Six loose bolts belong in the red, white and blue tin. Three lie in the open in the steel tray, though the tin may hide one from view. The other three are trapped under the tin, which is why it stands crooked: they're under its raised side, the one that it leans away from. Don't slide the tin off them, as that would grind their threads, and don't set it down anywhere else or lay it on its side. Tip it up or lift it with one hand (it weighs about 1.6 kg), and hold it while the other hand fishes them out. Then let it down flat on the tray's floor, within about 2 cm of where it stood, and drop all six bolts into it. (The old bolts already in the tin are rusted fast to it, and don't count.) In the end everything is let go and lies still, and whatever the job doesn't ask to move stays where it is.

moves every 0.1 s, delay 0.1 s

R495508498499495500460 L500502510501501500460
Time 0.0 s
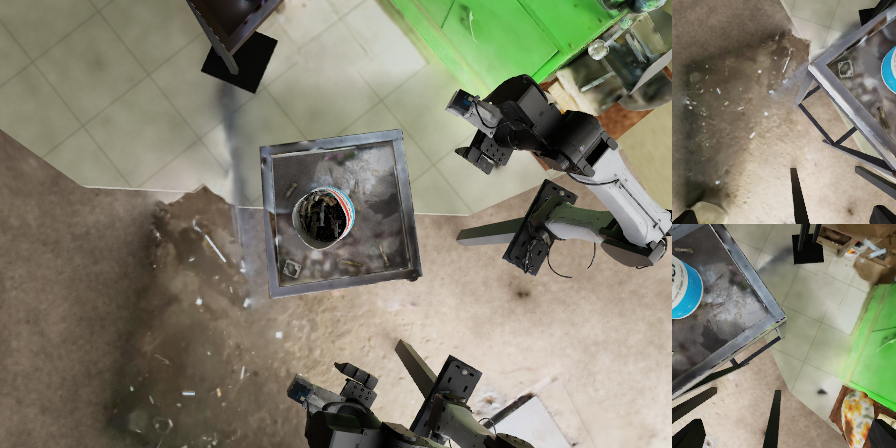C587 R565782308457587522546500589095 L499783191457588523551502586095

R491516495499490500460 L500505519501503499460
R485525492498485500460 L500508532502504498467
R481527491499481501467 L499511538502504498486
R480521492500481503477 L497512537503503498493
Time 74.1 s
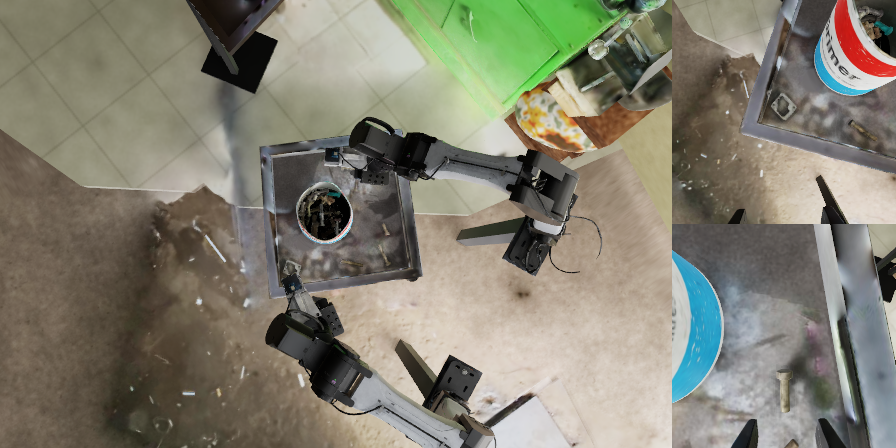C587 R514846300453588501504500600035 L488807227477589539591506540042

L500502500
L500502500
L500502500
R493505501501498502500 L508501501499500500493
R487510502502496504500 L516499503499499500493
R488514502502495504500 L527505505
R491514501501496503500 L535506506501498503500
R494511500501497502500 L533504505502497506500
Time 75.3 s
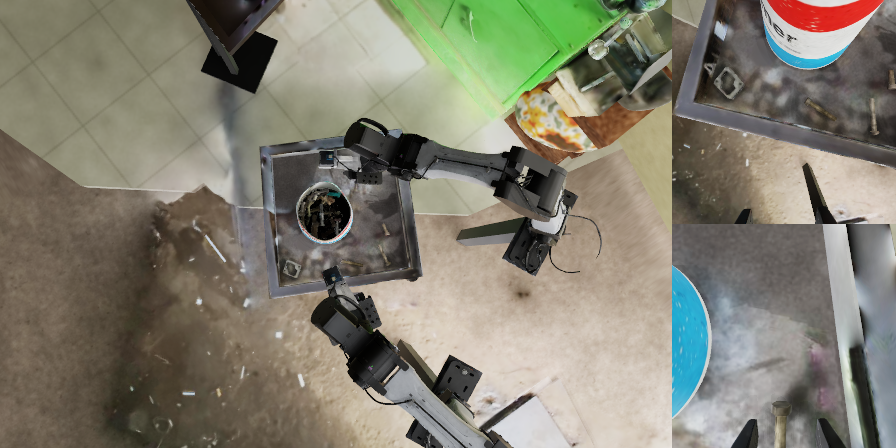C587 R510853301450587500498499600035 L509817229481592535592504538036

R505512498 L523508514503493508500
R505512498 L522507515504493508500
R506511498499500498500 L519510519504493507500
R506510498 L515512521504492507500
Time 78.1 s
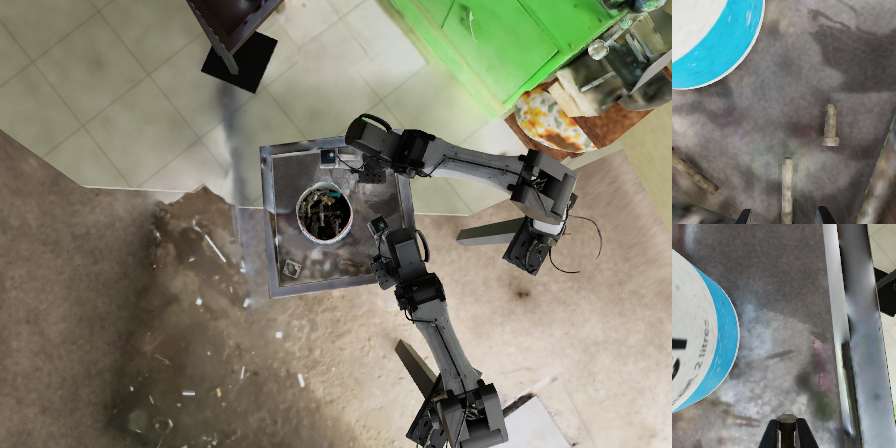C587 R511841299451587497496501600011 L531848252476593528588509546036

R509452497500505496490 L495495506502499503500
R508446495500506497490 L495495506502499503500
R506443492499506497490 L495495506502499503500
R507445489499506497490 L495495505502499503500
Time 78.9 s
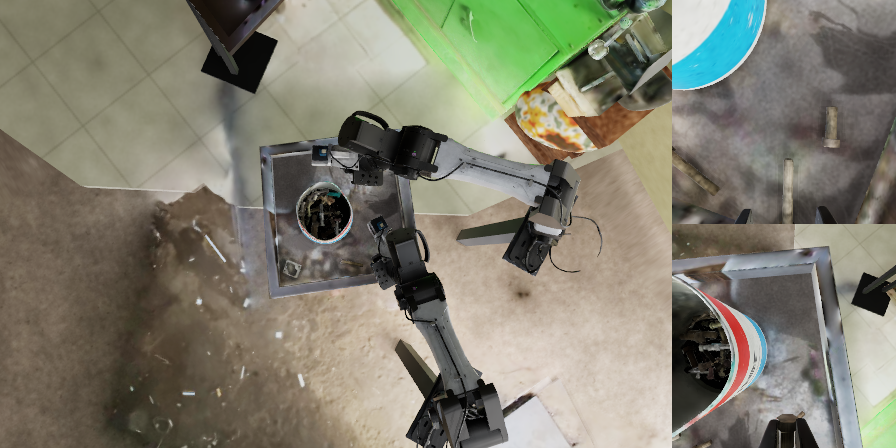C587 R507812295451587499501501600011 L531848252475593529588509546036

R500487475498509491490 L496495504502499503500
R496488472498509491490 L496496504
R493493467498508493490 L497496504
R493499468498509493490 L497496503
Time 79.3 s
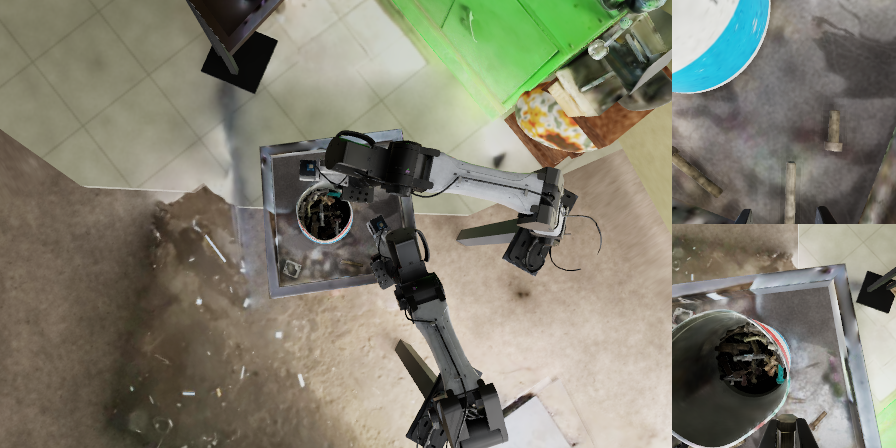C587 R503805285454589499504503600011 L530848252474592529588510546036

R494504472499509493490 L498496503
R495512480500509494490 L498496503
R499517488500508494490 L498496503
R502517495501507495490 L498496503
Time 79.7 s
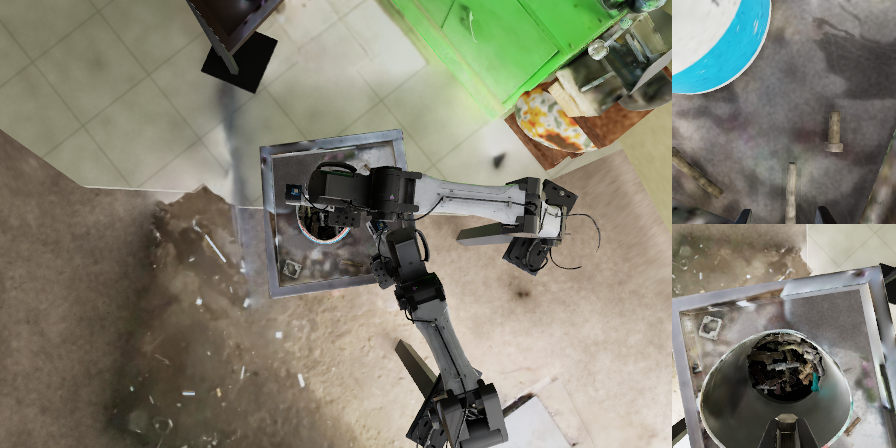C587 R498807274457590498508505600011 L530848252474592529588510547036

R502517497501506496490 L498496503
R501517497501505497490 L498496503
R499512498501505498490 L498497503
R499510500501504499490 L498497502
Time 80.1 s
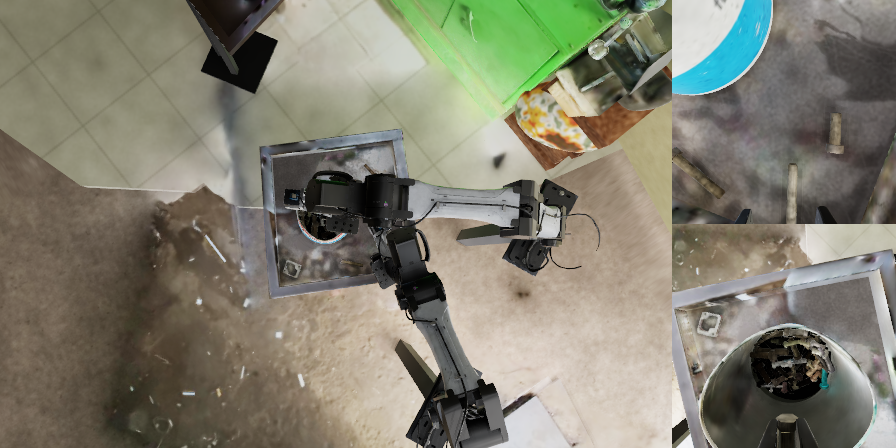C587 R498811273460592499511505599011 L530848252473592529588511547036

R499510502502504499490 L499497502
R500511502502503499490 L499497502
R501511502502503499490 L500497502
R500511501501503499490 L500498502
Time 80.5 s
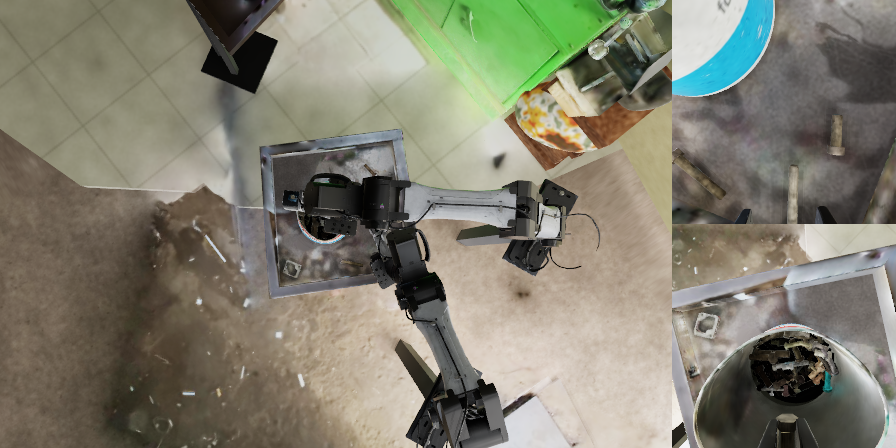C587 R498814272461592500512505599011 L529847253472592529587511547036

R501507501501503499490 L500498502
R500502501501503500490 L499498502
R501502501 L499498501
R501502501 L499498501
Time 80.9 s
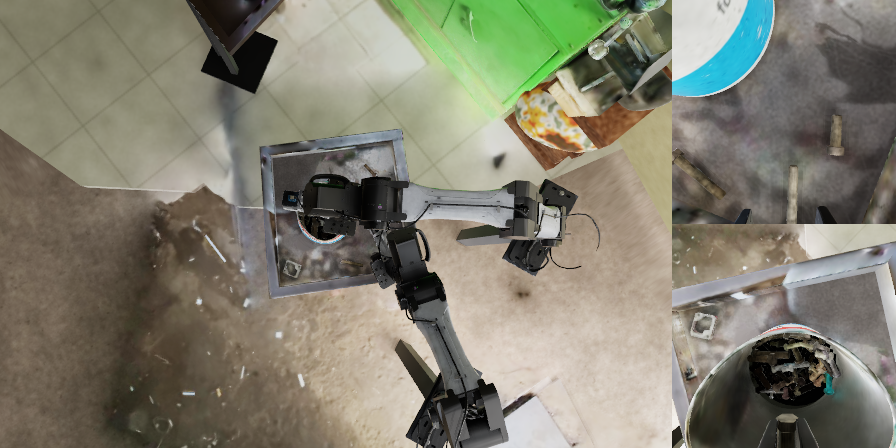C587 R498816272461592500512505599011 L529847253472591529587511547036

R502502501 L499498501
R502502501 L499498501
R502502501 L500498501
R502502501 L500498501
R502502501 L500498501
R502502501 L499498501
R502502501 L499498501
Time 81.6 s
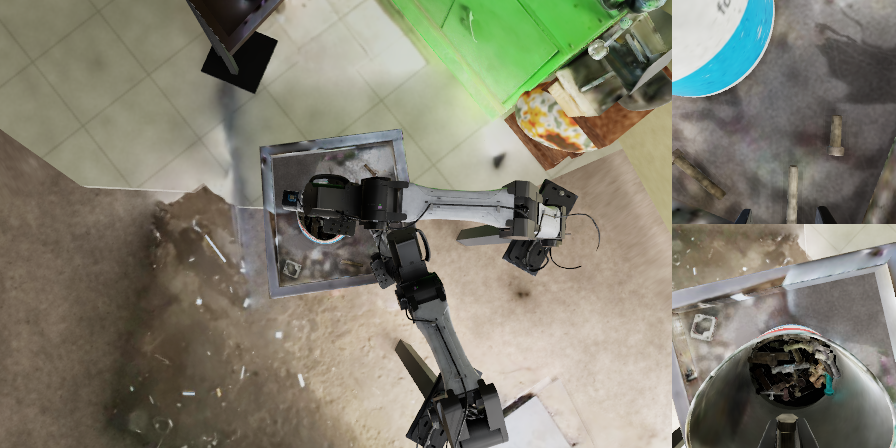C587 R498816272461592500513505599011 L529847253472591529587511547036

R502502501 L500498501
R502501501 L500498501
L500498501
L499498501
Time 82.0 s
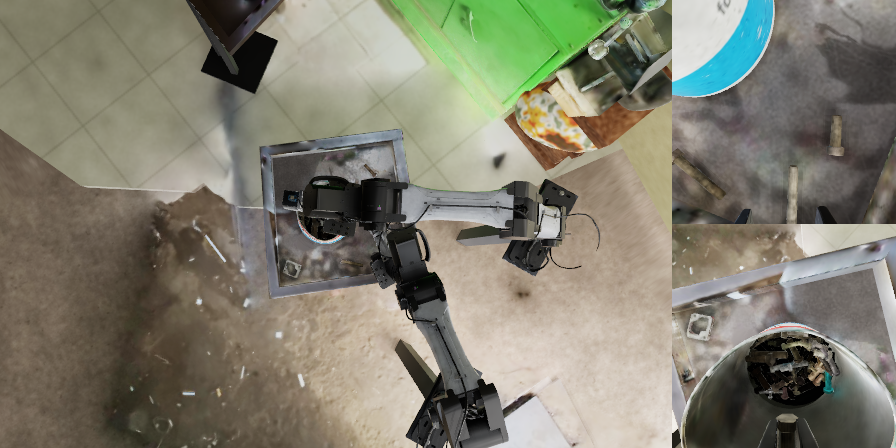C587 R498817272462593501514505599011 L529847253472591529587511547036

L500498501
L500498501
L500498501
L499498501
L499498501
L500498501
L500498502
L500498502
L500498501
L500498501
R500497500500500500516 L497503507502501500500
R500495500500500500516 L494508513504501500500
R500486500500500500522 L495513513503502500500
R500476500500500501510 L497518510
